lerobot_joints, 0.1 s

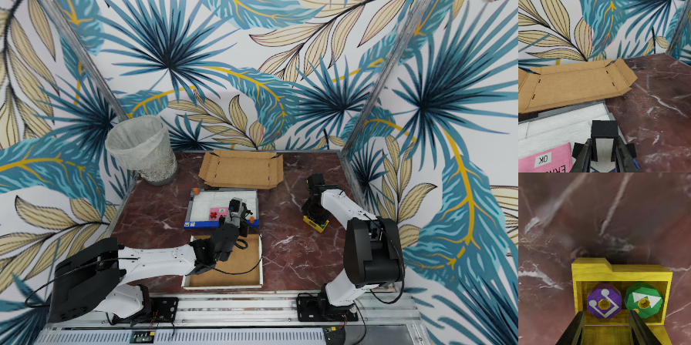R joints 3 96 62 -47 8 44, 318 -310 44, 14 -13 -98, -66 -75 1, 41. L joints -63 92 41 31 -44 -14, 295 -10 157, 92 -29 -26, -30 -95 -1, 20. Camera -38 -64 798, 62 -1 -78, -1 -100 1
{"right_j1.pos": 3.0, "right_j2.pos": 96.2, "right_j3.pos": 61.8, "right_j4.pos": -47.1, "right_j5.pos": 8.1, "right_j6.pos": 43.8, "right_grip.pos": 44, "left_j1.pos": -62.8, "left_j2.pos": 91.8, "left_j3.pos": 41.2, "left_j4.pos": 31.4, "left_j5.pos": -43.6, "left_j6.pos": -13.7, "left_grip.pos": 21}

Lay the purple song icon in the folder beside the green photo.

{"right_j1.pos": 2.6, "right_j2.pos": 95.1, "right_j3.pos": 67.0, "right_j4.pos": -53.1, "right_j5.pos": 8.0, "right_j6.pos": 43.4, "right_grip.pos": 43, "left_j1.pos": -62.8, "left_j2.pos": 91.8, "left_j3.pos": 41.2, "left_j4.pos": 31.4, "left_j5.pos": -43.6, "left_j6.pos": -13.7, "left_grip.pos": 15}
